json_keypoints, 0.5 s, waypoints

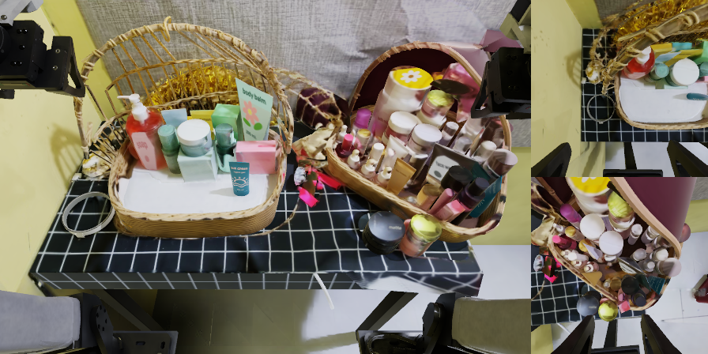R 259 -314 271, 42 -4 -90, -10 -99 0, 45. L 268 297 303, 45 0 -89, 1 -100 0, 92. Camera -85 1 555, 62 0 -78, 0 -100 0
{"right": {"points": [208.1, -309.4, 380.0, 262.4, -282.2, 271.6, 255.7, -346.4, 271.4]}, "left": {"points": [214.2, 296.3, 409.9, 268.4, 240.8, 302.6, 267.3, 352.8, 302.5]}}

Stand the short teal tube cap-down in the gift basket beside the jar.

{"right": {"points": [148.7, -372.1, 241.4, 222.0, -383.0, 145.5, 209.0, -414.5, 145.2]}}
